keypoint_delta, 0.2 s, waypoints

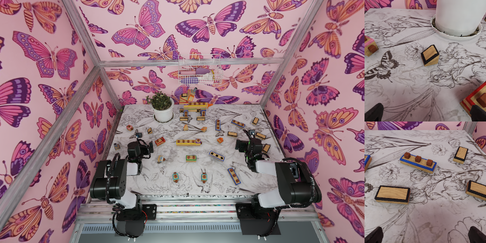R 385 834 497, 16 48 86, 99 -6 -15, 91. L -255 844 498, 2 44 90, 100 -2 -1, 91. Camera 908, -1 79 62, 100 2 0

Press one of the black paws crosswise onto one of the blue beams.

R494480515501534477500537473
